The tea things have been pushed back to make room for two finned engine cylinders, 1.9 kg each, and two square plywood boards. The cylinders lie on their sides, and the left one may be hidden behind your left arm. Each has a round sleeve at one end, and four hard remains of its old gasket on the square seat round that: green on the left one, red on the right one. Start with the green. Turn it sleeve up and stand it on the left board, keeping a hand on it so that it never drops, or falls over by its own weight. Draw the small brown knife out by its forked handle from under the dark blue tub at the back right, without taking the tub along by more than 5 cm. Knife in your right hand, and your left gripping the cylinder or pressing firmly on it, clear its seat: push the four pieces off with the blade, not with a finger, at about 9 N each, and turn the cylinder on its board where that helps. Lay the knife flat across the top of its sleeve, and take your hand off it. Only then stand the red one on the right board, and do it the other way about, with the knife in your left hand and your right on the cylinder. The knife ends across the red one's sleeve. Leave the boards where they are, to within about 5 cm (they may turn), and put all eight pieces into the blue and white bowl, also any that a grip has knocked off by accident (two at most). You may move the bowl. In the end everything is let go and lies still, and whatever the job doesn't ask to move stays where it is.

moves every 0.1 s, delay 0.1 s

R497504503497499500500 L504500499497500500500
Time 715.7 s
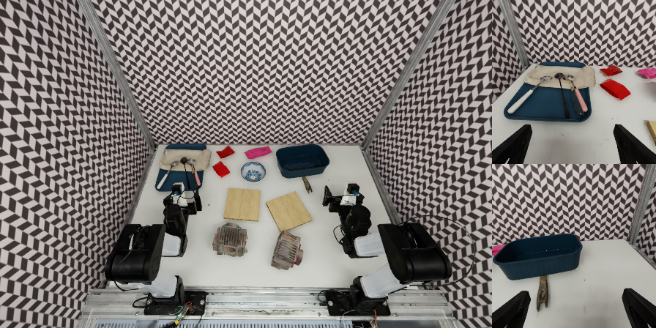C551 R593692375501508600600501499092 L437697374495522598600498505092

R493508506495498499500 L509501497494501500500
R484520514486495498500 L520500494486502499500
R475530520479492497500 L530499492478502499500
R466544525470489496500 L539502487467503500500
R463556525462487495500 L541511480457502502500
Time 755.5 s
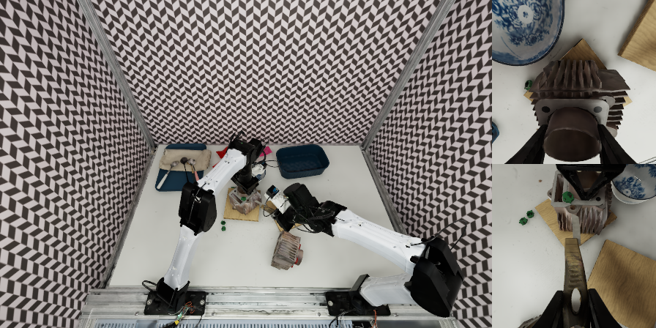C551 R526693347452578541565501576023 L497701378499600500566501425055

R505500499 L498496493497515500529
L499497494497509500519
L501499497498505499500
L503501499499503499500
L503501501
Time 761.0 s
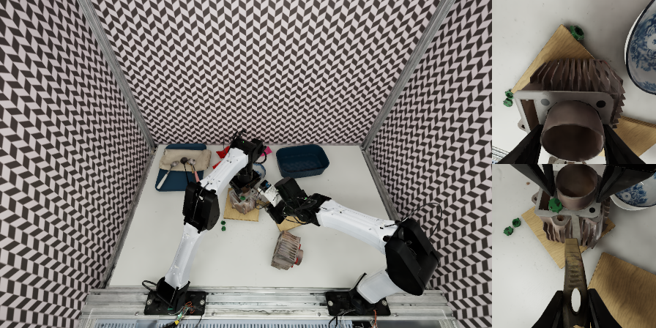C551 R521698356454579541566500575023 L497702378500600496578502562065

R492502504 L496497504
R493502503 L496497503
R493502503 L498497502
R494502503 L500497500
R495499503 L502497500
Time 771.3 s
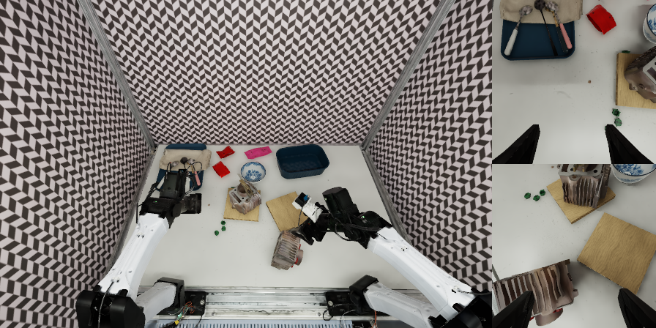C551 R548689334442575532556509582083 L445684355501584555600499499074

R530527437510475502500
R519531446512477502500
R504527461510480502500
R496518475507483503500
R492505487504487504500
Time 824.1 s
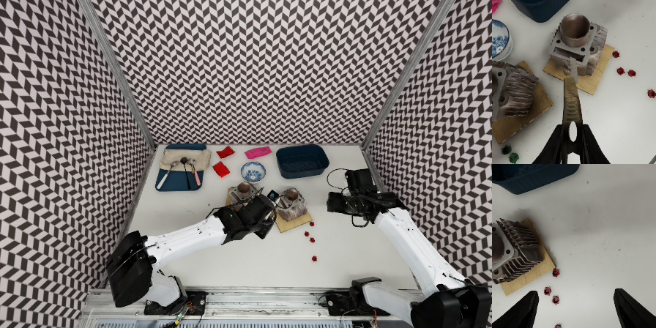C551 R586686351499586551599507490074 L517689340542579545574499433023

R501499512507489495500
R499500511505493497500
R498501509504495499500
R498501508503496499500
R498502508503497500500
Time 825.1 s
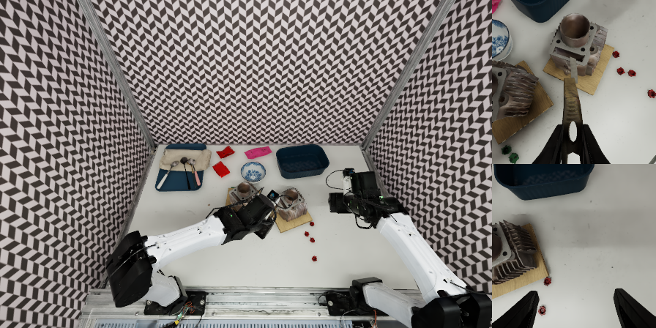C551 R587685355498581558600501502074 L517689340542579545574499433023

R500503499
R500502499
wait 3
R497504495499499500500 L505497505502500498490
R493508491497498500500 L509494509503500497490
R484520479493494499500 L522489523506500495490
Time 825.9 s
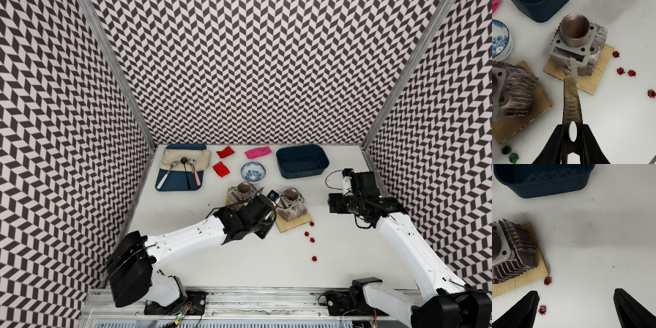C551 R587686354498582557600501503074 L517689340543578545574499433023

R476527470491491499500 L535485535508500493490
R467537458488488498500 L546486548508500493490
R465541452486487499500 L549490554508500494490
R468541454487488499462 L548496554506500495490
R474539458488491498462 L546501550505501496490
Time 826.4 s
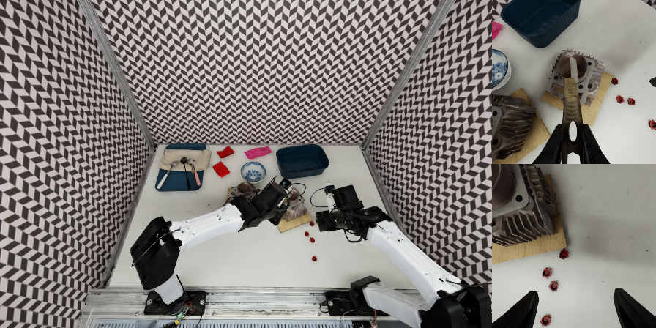C551 R575701341490590543598501520066 L531687353546574550574499433023

R482529472492495499480 L533509536503502497490
R489521485495498500500 L521515524502502497490
R495510497 L510518512
R497505500 L507517508
L504518506
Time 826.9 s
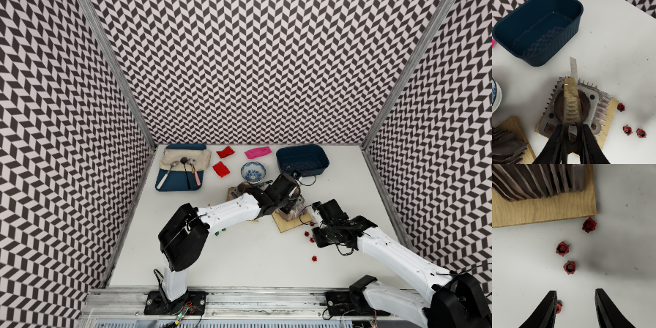C551 R569712332489594532596502529037 L541690364547572551574499433023

L502522504
L501520504
R500500498 L501515504
R500500498 L501511504501500500522
R500500498 L500509504501500500522
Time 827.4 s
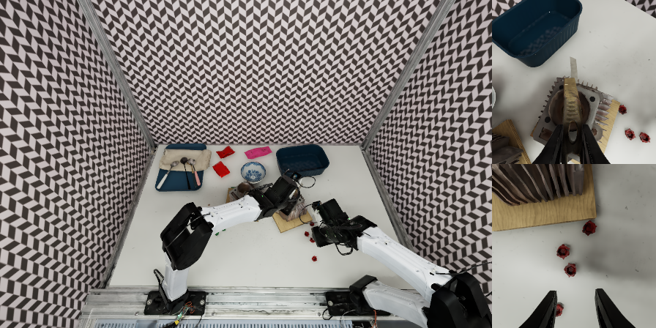C551 R569711333488594533596502528037 L541694364548571552574499433023

R500500498 L499510503500500501516
R500500498 L499512502
L498512501
L498510501
L497500498
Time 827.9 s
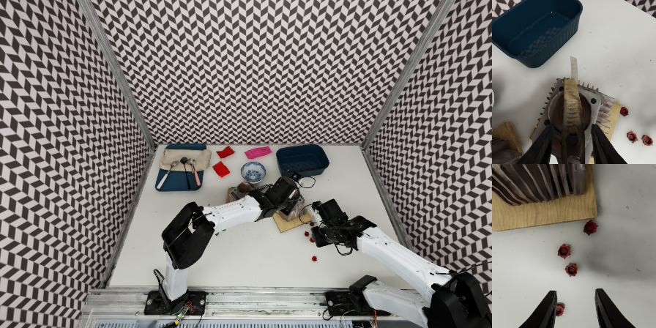C551 R568711333488594533596503527037 L542695365548570552574499433043

L497489497
L494476492
L490464488
L484457484499500499500
L480451482499499497500
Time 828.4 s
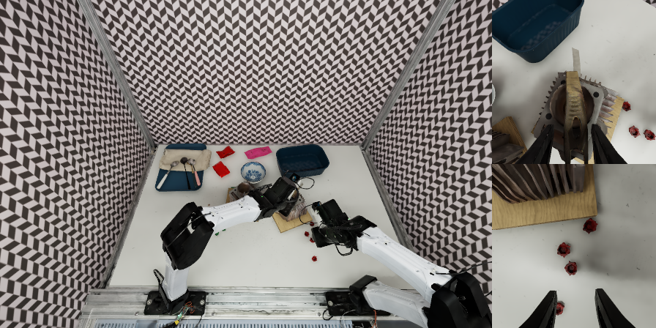C551 R568712332488594532596503527037 L540695363547572551574500433043

L468464480495496498500
L456482478491493500500
L440504476486489504500
L430517475483487506500
L427521474483486507500
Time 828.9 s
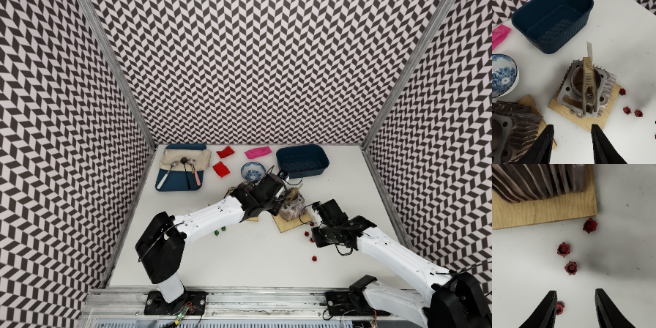C551 R568712332488594532596503527037 L525687358544575550578496438043

L428521473483485507500
L430520473484485507492
L431521473485484508492
L430524473485484508500
L430526473485483509500
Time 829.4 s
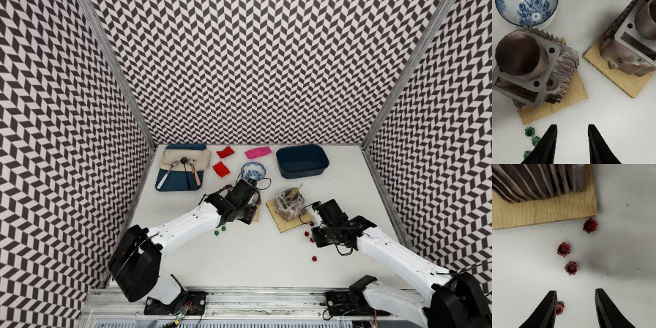C551 R568712332488594532596503527037 L497697351526587541589495455036

L438527476487484508500
L447527478488486508500
L466522483491491506500
L480516489494494504500
L491506493497496502500
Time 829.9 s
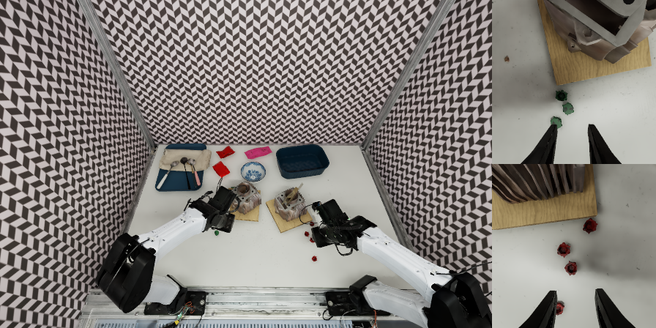C551 R568712332488594532596503527037 L477708345511594531595498470036

L495502495498497501500
L496500497499497501500
L496500497
L496500496
L495500496499497501500
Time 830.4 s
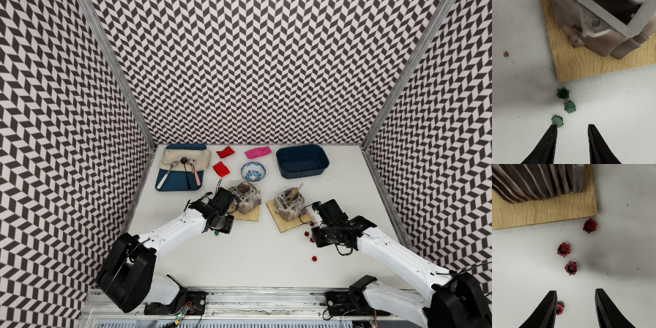C551 R568711332488594532596503527037 L476710345510595530596499471036

L495500496
L496500496
L497499497
L498498498
L499498499
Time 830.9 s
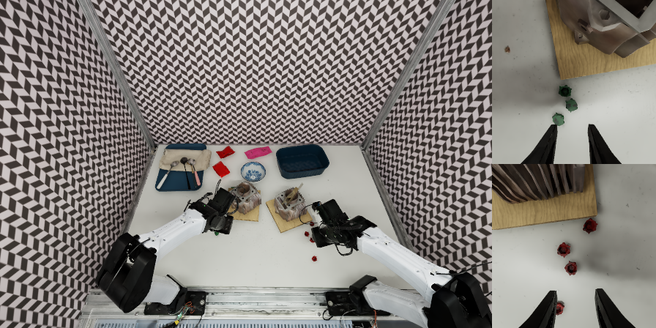C551 R568711332488594532596503527037 L475710344509595529597499474036

L500498499
L500498500
hold
hold
hold
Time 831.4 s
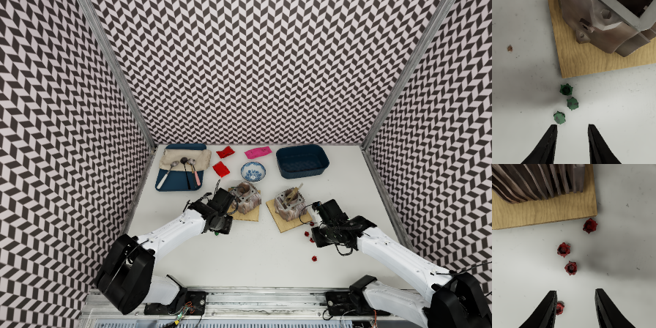C551 R568711332488594532596503527037 L475710344509595530597499474036

hold
R499506501 L501506501
R498511502 L501512503
R496522504 L501522506
R494530505 L502529510
R494531506 L503529512
R494525508 L504524513
R495519510503502501500 L506518513503502498500
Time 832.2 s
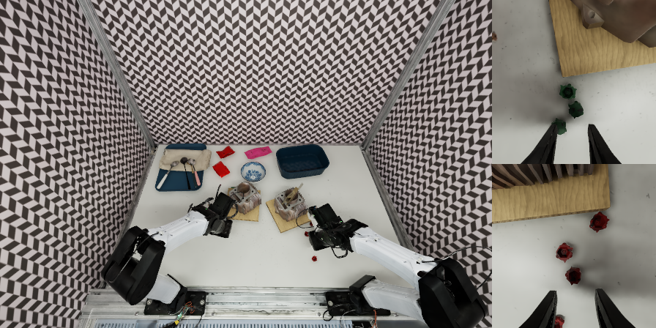C551 R567720332489595530596502529037 L474719343506596527597501475036

R496517509503502501500 L506516512502502498500
R499516505502502500500 L505516508
R501515502500501499500 L503515504
R502514500 L502514501499502499500
R503514499 L502514500
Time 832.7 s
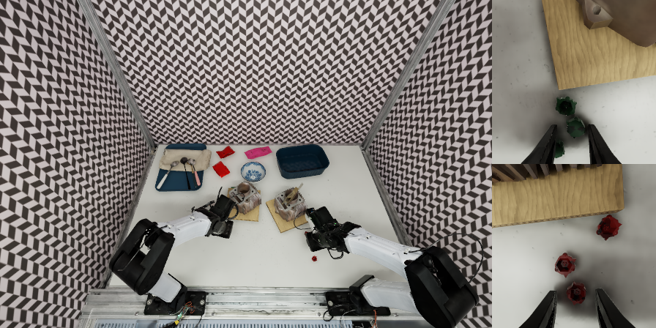C551 R566726333488594531596503528037 L474724345507595529597500475036

R503511498 L500514498497501500500
R504511495497501498500 L499514496496501500500
R505511493496501498469 L498514494496501501469
R505511492496501498469 L498514493495501501469
R505511492496501498485 L496514492495501502487
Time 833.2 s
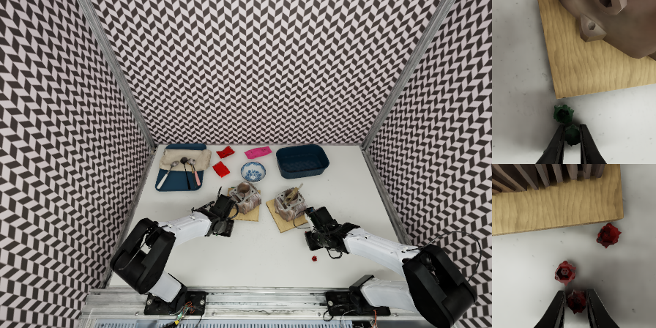C551 R566726335488593534596502528019 L475724347509594532597499475018

R505511492495501497489 L497514492495501502488
R505511492495501497489 L497514492495501502488
R506511492495501497489 L497514492495501502488
R504501495497501498490 L498503495496501501490
R503491498498501499490 L500493498498501500490
R502491498 L500493498
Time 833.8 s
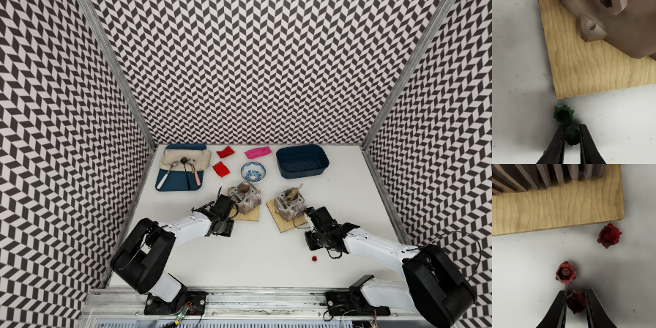C551 R566726335488593534596502528018 L475724347509595531597499475018

R501492500 L500494499
R501496501 L502494503
R501498500 L504494505
R500498501 L504494505
R500498502 L504494505
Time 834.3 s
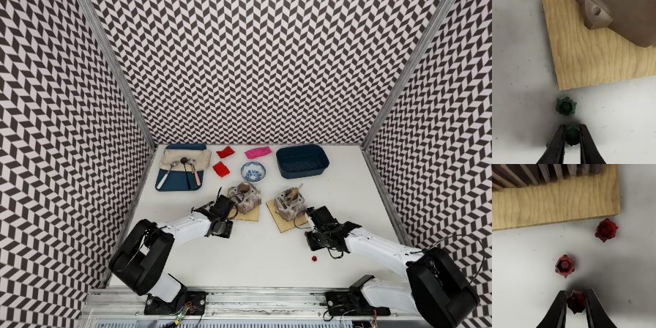C551 R566724334488594532596502528018 L474724345508595529597500475018

R500498503 L504494505
R500498502 L504495504
L502497502
L501499501
hold
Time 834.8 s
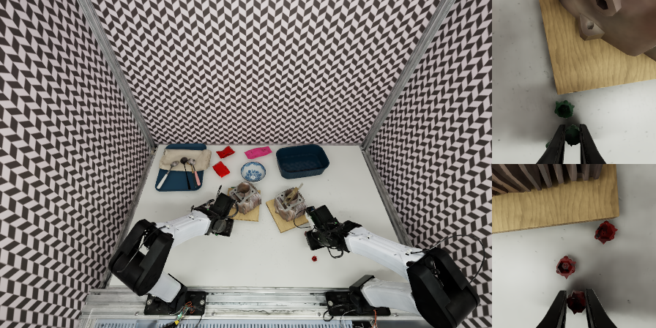C551 R566724334488594532596502528018 L475722347509595530597499474018

hold
hold
L500492499
L500484498
L501469501
L502459504501500498490
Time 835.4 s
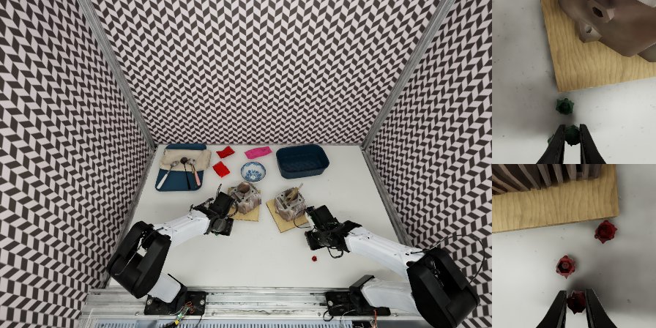C551 R566724334488594532596502528018 L475721347509595530596499474018

L506451516500501496490
L508449526499501495490
L513451538497502495490
L517458542496503495490
L521472545494505496490
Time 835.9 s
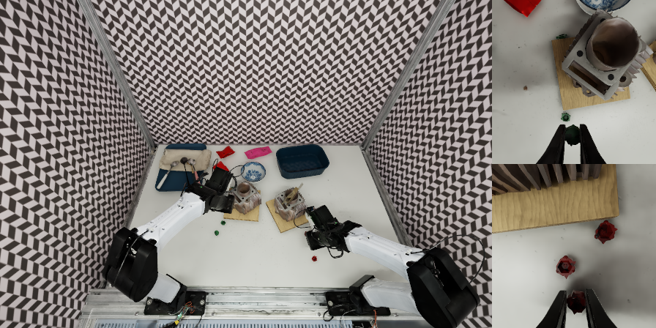C551 R566724334488594532596502528018 L480694361518591538596492474018

L524480547494505497490
L529493553495506499490
L532503557497506500490
L534520557498507503490
L533532556498507505490
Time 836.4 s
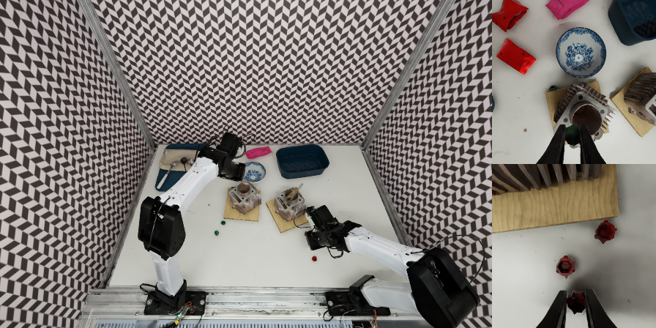C551 R566724334488594532596502528018 L492683387524589538594488469018

L533545553499508508490
L533554549500508509490
L527563537499507510490
L524568527498505510490
L517561513497504508490
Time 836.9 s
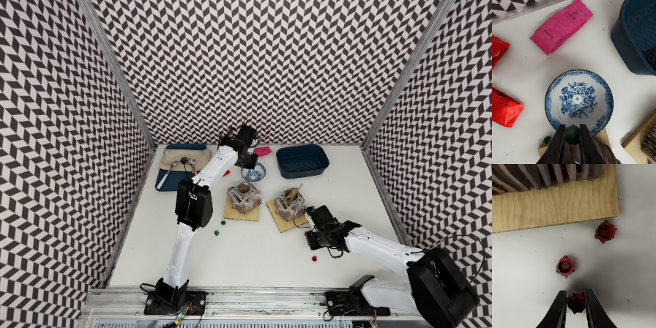C551 R566724334488594532596502528018 L502696408522590538592493462018

L512553507498502506490
R500492499 L508541503499502504490
R501485498 L508535505
R499469499501499501490 L507532503
R498458500501498501490 L506531500
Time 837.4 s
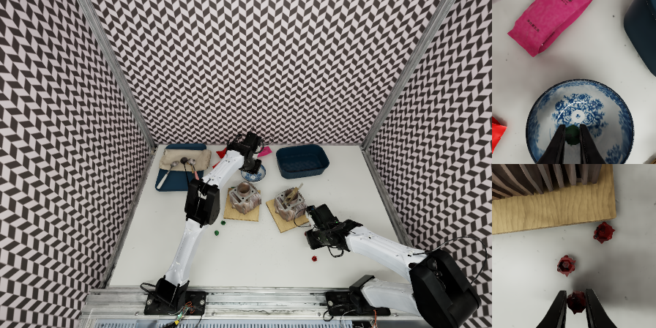C551 R566721335488594533596502528018 L506711412519592535591497460018

R490449511501494501490 L505527499499500503514
R484448519499490501490 L505524498499500503513
R477451527498485501490 L504516497499500502510
R474457530496482501490 L504508494498501502500
R471463533496480502490 L501488490
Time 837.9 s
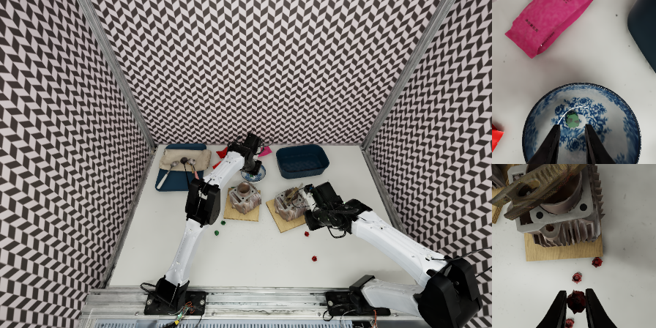C551 R559697346482590539594503535018 L506713413518591536591498460030

R467466535496478502490 L498468487498500500500
R462475540497477502490 L490451476497499497500
R459483543498476502490 L483437465496497494500
R457500546498476502490 L474433451493495491500
R456511548498477502490 L469437444491492489500
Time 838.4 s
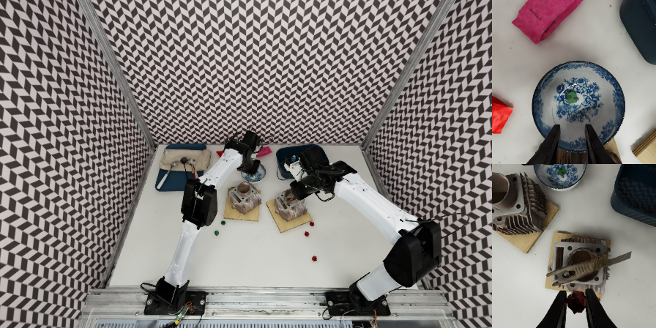C551 R546683365473589536585504553018 L504706407517593532591497459030

R455521549498478502490 L463458437487491491500
R454526550499478503490 L461477432484491493500
R455530549501479504490 L463496428483493498506
R455533547502479505490 L465505426483494501506
R455537546503480505490 L467515428485495504500
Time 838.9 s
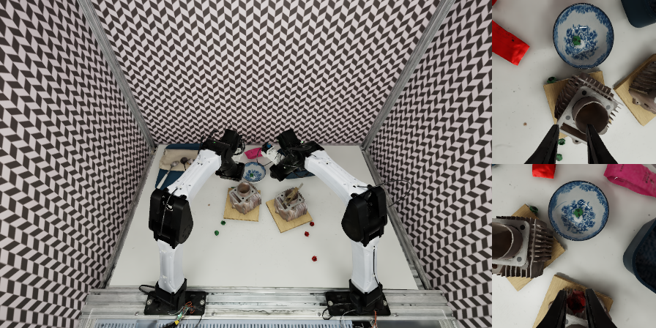C551 R526691392464588529568504573018 L488688381522595520594485469034

R454540546505480506490 L467521430486496507500
R460545536504482505490 L467529433488497510500
R465548527503484504490 L467533437489498512500
R474545515501488503490 L469536443491498513500
R480540509501491503490 L473538450493499513500
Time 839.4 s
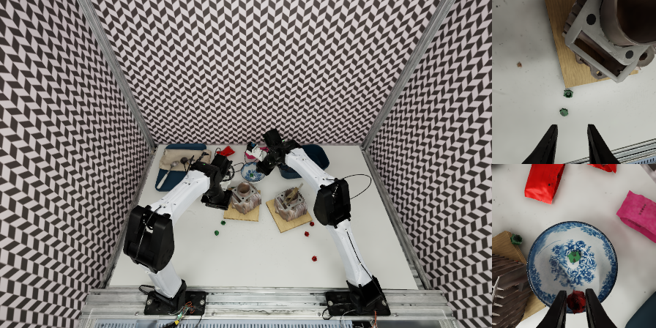C551 R513707410456586527555501583018 L474699353511599502596490474035

R484533502500493503490 L482532468496499509500
R484528501501494504490 L490526482498499506500
R486524499500494503490 L496513496501499503500
R488522496498495503490 L499506499
R489517495498495503514 L499503498
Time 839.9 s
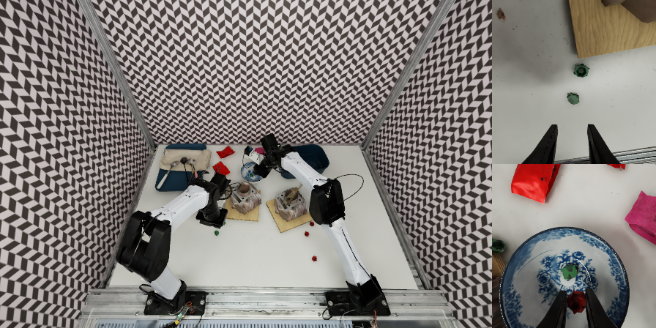C551 R511714413455585528553500585018 L468710342502600496596497473035

R490514495498495503513 L499503496
R490513494498495502510 L498503495
R491514494498495502500 L498502495
R493513494498496501500 L498501496
R495511495498497501500 L499500497
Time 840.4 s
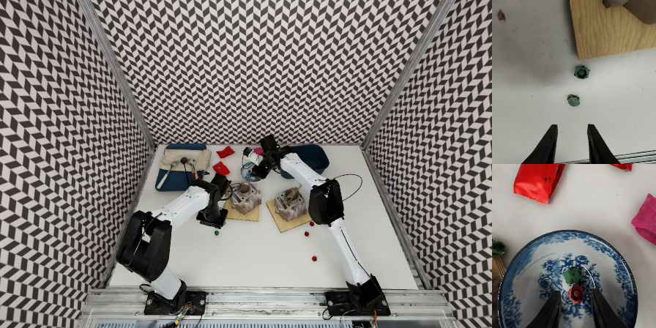C551 R509716413453584527550501586029 L468711343501600497596498474035

R499499496 L499499498
R503487498
R509468496
R515451495
R527438484501499498500
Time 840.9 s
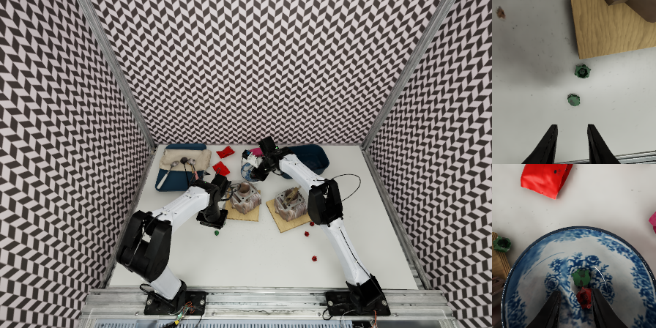C551 R508718410452585522548504588029 L468711342500600497597499474035

R536428473501497496500
R548425459500495494500
R553425455501494493500
R556437447500493492500
R556448442499492490500
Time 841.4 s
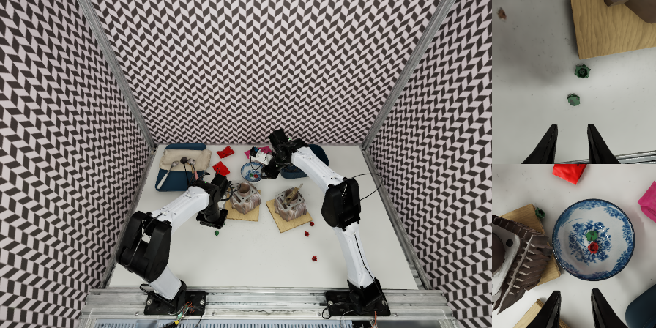C551 R520699398456588517542503591029 L468711342501600497597499474035

R557458438499492489500
R558463438500491488500
R560472437502490487507
R561479437503489487507
R559496438503487487500
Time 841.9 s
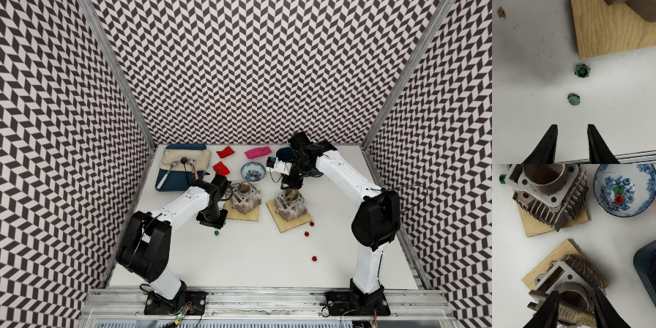C551 R536689377463592510532502595032 L468711342500600497597499474035

R556509440502486487500
R550525446501484487500
R544534453501483488500
R537541463502483490500
R531543471502484492500
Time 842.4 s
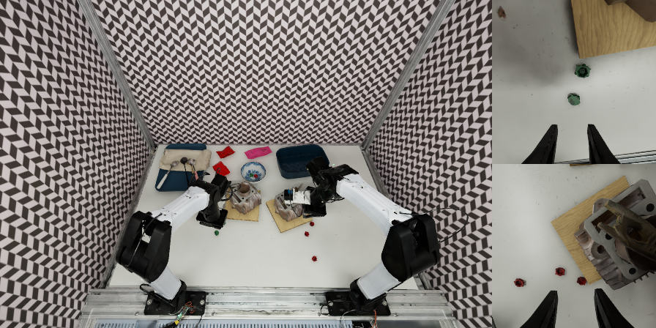C551 R555700349476597498511505599036 L468711342500600497597499474035

R522532485503489495500
R514521497504493496500
R509506505506496498500
R508500505505499498500
R509498502503500497500
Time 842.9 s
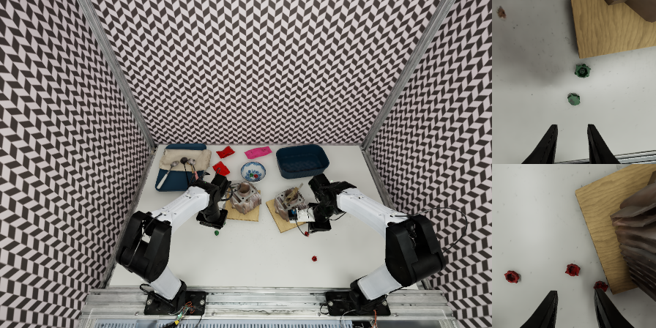C551 R559712343479598495498505600036 L468711342500600497597499474035

R509497500501501497500
R510496498501501496500
R510496497500502496500
R509496497500502497500
R507496496
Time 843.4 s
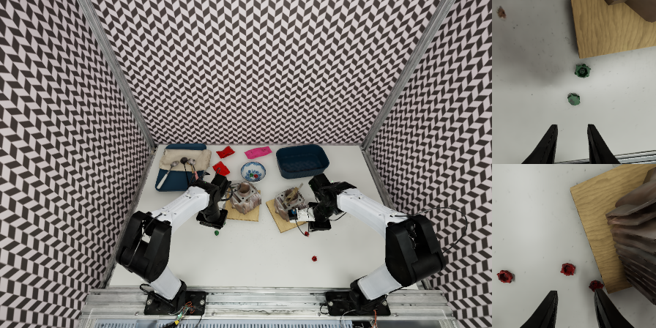C551 R560713344480598497498503600036 L468711342500600497597499474035

R504496496
R502497497
R501499498
hold
hold
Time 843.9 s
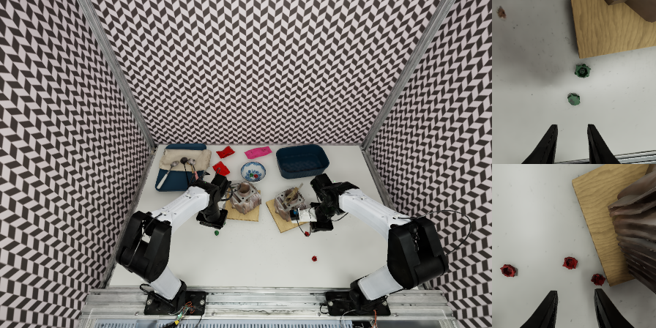C551 R562712343482598497498503600036 L468711342500600497597499474035

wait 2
R498505499 L501507500
R497510498 L501514500
R495520497 L500526500
R492526500 L500537498
R492527502 L500538498
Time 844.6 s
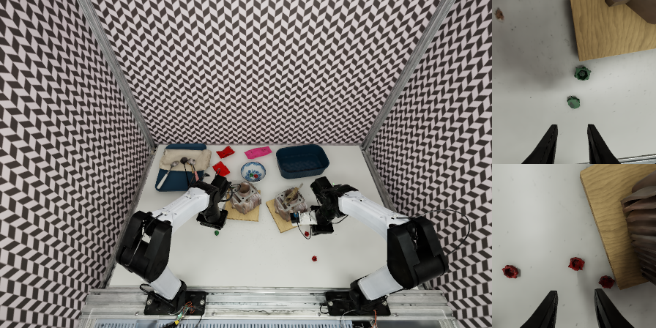C551 R563715340483598495499505600036 L468713342501600497597499474035

R490525505 L501535499
R491523506 L501529501
R491521507 L500527500
R493519505 L499525498498500501500
R494518504501499500500 L499524496
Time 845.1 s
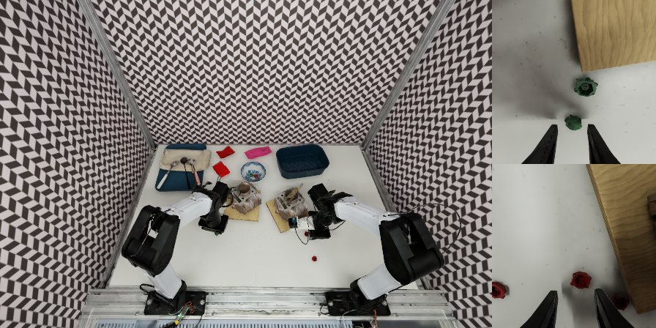C551 R562723340482598496500504600036 L468722342501600497597499474035

R495517503 L499519496
R495516503 L498515495
R496512502 L498512495
R496510502 L497512494
R496510502500499500470 L497512493497500501470
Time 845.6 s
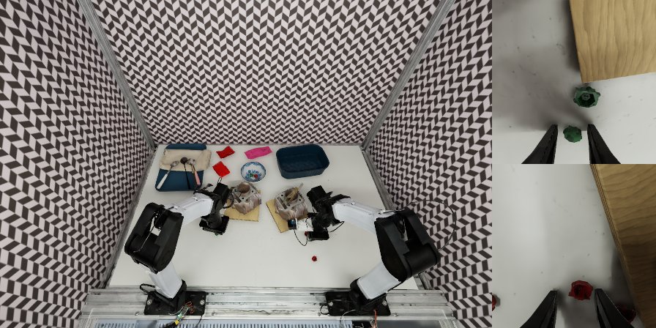C551 R562726340482598496499504600036 L468725343501600498597499474035

R496510502500499500470 L497511493497500501470
R496510499498499499486 L497511493497500501486
R497510499498499499488 L497510493497500501488
R497510499498499499488 L497510493497500501488
R497510499498500499488 L498511493497500501488
R496501500499499500490 L498501494
R495491502 L498492495498500501490
R495492502 L498492495
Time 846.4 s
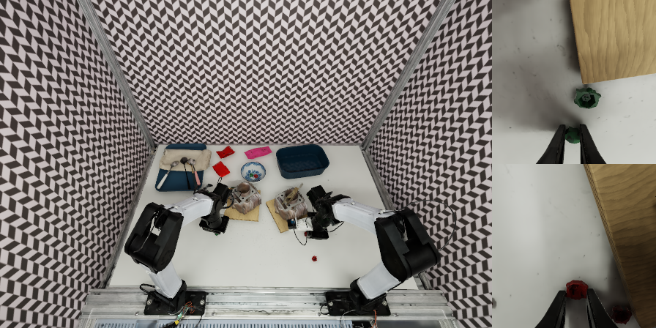C551 R561726341482598497500503600019 L468725343501600498597499474018

R494493502 L499493496
R495496502 L500493498
R495497502 L501493500
R495497503 L501493500
R494497503 L501493500
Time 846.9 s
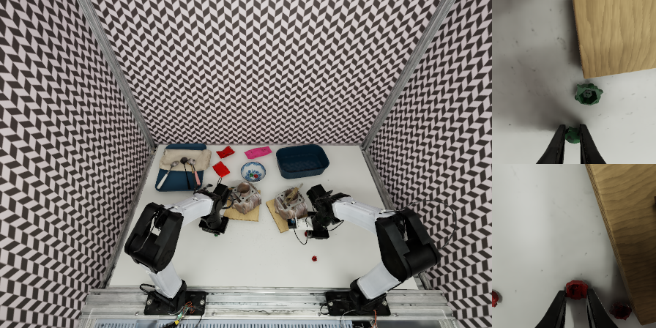C551 R561725340483598496499504600019 L468725342500600496597499474018

R495497503 L501493501
R497498502 L502493503
R499500501 L502494504
R499500500 L502495504
L501498502
